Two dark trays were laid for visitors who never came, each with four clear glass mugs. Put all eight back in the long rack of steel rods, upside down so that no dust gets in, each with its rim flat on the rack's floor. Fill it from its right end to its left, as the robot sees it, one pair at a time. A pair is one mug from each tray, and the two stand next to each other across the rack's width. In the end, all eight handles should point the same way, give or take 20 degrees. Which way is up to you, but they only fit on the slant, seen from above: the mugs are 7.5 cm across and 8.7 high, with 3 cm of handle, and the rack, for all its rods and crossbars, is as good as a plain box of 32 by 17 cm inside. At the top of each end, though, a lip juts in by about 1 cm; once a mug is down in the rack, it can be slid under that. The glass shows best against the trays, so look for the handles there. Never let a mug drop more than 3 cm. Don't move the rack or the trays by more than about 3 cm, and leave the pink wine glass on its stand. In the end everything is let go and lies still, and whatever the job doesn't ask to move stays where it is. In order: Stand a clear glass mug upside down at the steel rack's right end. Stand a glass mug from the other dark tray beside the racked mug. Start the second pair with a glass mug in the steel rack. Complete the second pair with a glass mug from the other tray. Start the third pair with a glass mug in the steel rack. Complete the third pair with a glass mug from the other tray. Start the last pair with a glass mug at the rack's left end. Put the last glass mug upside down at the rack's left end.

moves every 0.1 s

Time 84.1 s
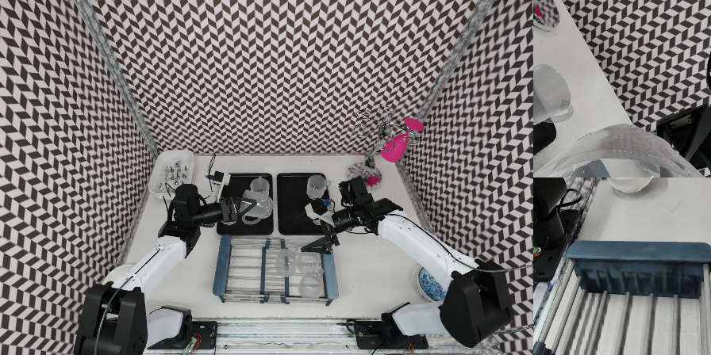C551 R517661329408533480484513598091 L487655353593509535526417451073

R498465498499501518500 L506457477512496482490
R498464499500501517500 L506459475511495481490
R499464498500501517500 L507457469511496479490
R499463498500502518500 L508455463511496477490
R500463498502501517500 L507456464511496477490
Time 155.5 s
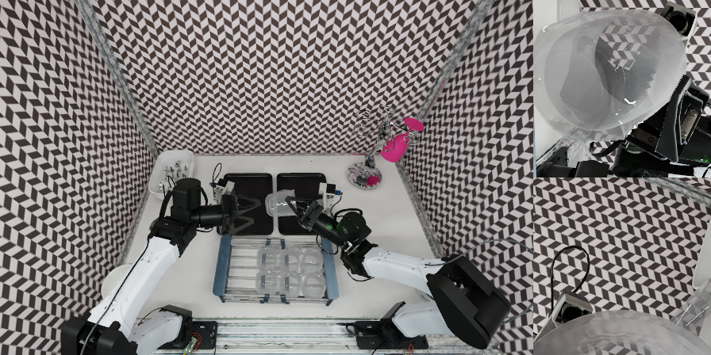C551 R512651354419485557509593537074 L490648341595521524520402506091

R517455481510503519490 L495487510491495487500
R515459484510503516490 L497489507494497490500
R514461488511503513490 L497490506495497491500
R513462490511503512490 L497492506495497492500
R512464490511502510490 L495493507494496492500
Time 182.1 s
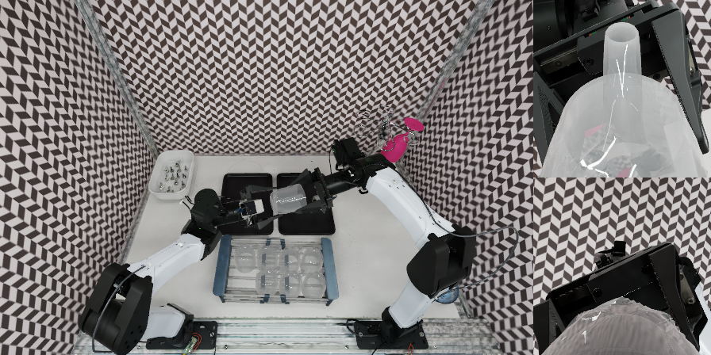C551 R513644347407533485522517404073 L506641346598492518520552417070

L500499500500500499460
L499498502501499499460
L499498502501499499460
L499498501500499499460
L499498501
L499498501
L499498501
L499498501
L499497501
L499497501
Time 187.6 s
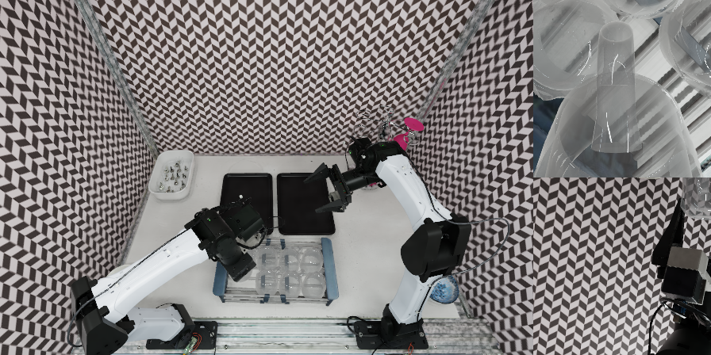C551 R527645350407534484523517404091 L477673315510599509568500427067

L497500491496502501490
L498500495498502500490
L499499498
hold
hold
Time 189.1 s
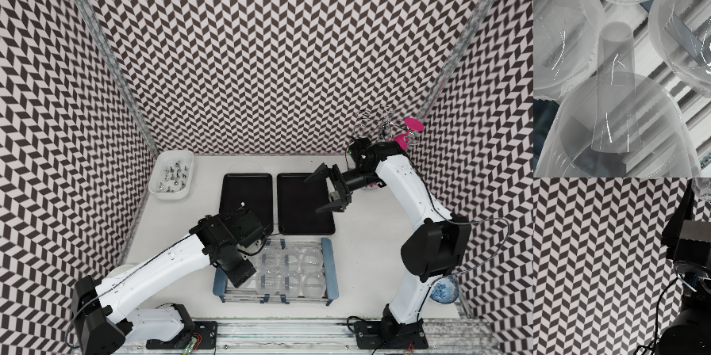C551 R527645350407534484523517404091 L478680312510599507568498427067

L503526502
L503527502
L502528502
L502527502
L502520502
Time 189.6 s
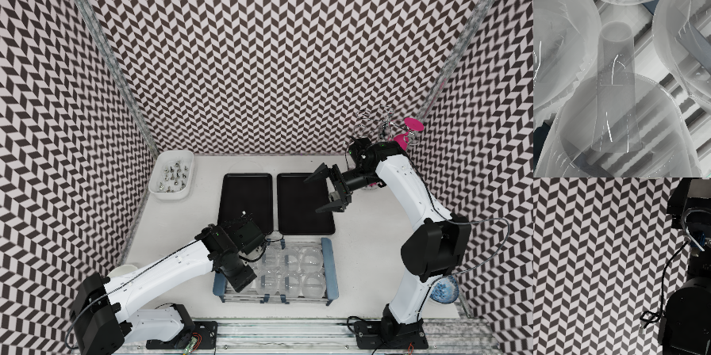C551 R527645350407534484523517404091 L477690312510599506568498427067

L502517501
L502515501
L501516500501498500490
L500515500
L500514499
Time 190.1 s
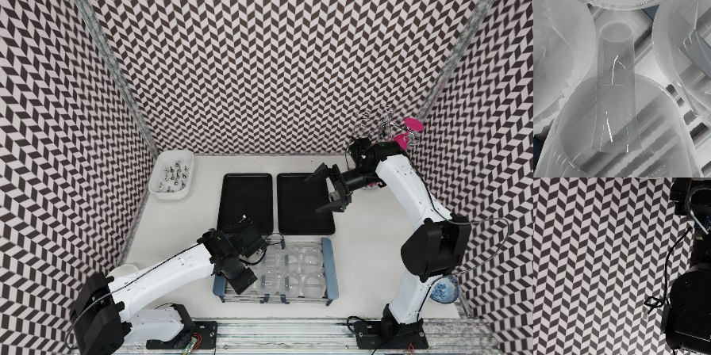C551 R527645350407534484523517404091 L478694312511599507568498427067

L500515499
L500514499500498502490
L500513499
L499512499
L498513498499498502490
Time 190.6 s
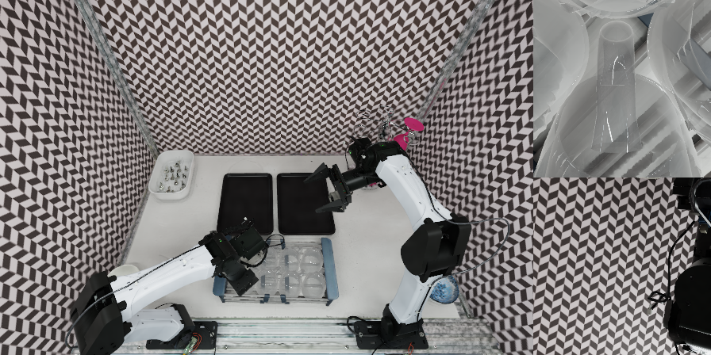C551 R527645350407534484523517404091 L479695312512599508568497427067

L497512498498498503490
L497511498499498503490
L497510499499498503490
L497509499
L497509499499498502490
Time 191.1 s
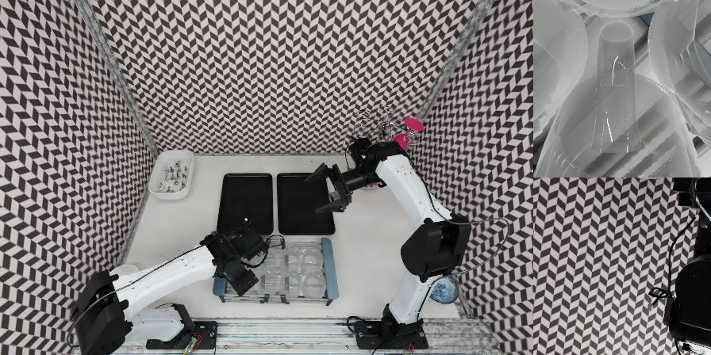C551 R527645350407534484523517404091 L479696312511599507569497427067

L497508499
L498505499
L499503500
L499503500
L499503500
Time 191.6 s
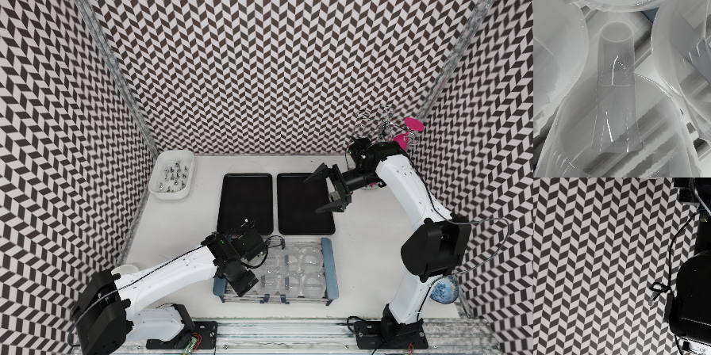C551 R527645350407534484523517404091 L478697311511599507570497428067

L499503500
L499503500
L499503500
L499503500
L499503500
L499503500
L499503500
L499503500500500501514
L499503500500500501510
L499503500500500501509
L499498499
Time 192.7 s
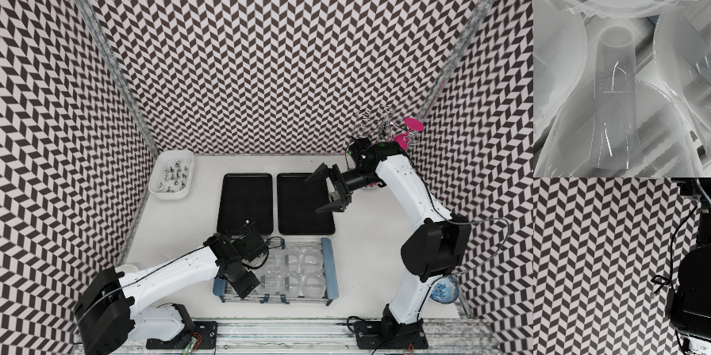C551 R527645350407534484523517404091 L479699312510599507570498428077

L498493499
L498490498
L498482498501500498500
L500473500503500496500
L501464501506500492500
L502459502509500489500
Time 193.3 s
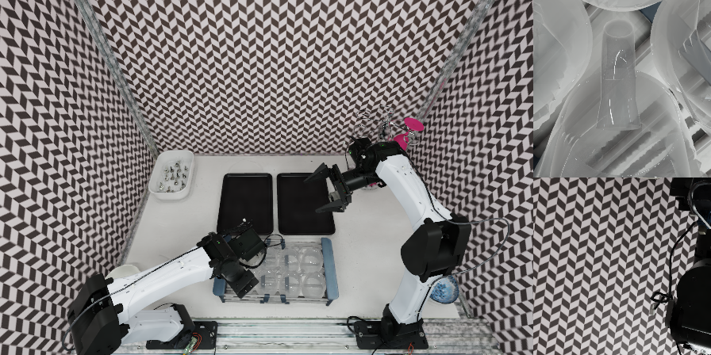C551 R527645350407534484523517404091 L478694311514599510570498428077

L500454500512501485500
L498451498513501483500
L493447493512500485500
L488445490510501487500
L481440484506500493514
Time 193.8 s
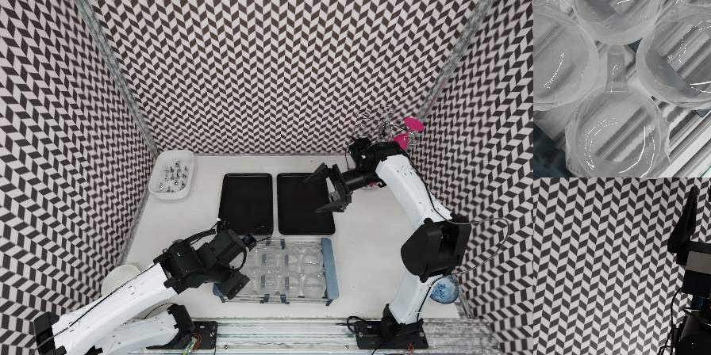C551 R527645350407534484523517404091 L476675309533591525569495427080

L474437480502500497514
L474435480501500499508
L475437481500500500500
L480451485500500500500
L485463489500500500500
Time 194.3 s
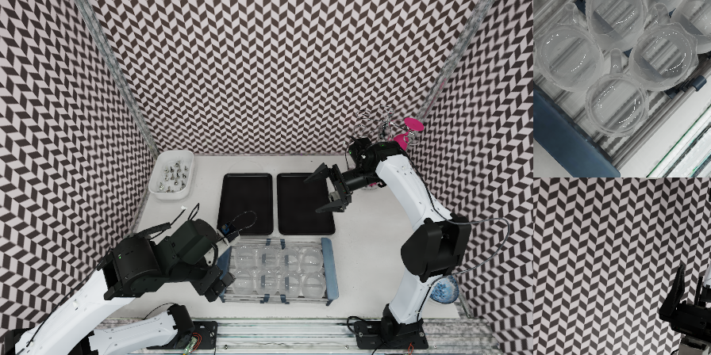C551 R527645350407534484523517404091 L470649304540587530568494427091

L490484493
L494493495
L496496496
L497495498
L498494499
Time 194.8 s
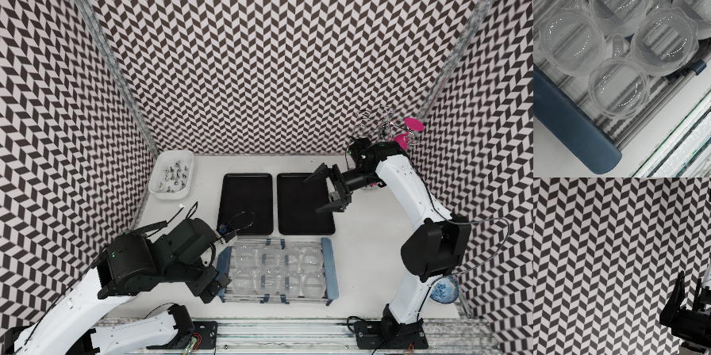C551 R527645350407534484523517404091 L468648303537589528568495427091

L499493500
L499493500
L499495500
L499498499
hold
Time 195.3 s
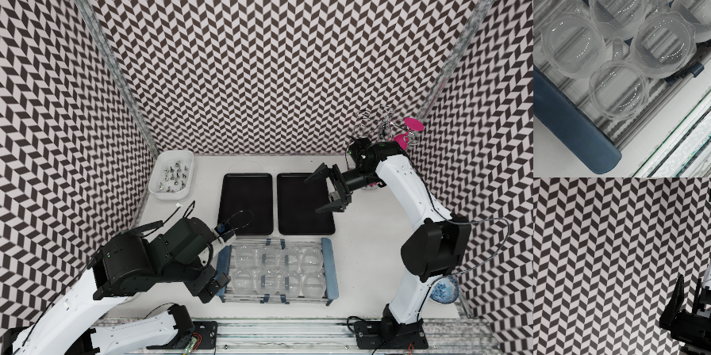C551 R527645350407534484523517404091 L468647303538588529568494427091

hold
hold
hold
hold
hold
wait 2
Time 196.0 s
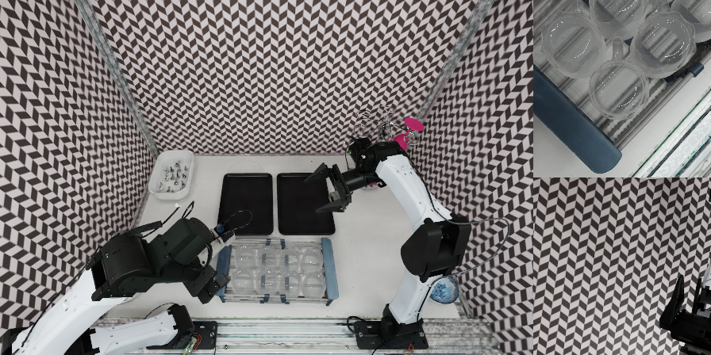C551 R527645350407534484523517404091 L468647303538588529568494427091

hold
hold
hold
hold
hold
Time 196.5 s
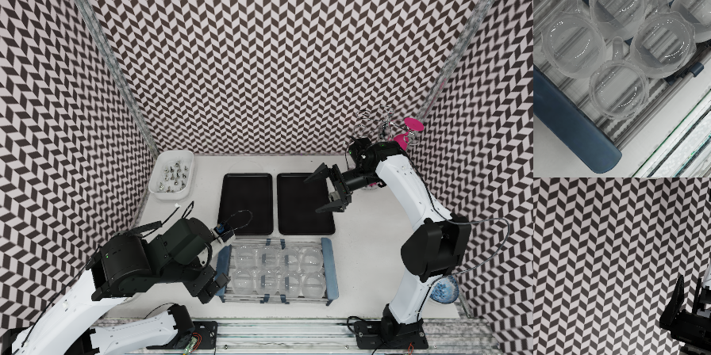C551 R527645350407534484523517404091 L468647303538588529568494427091

done
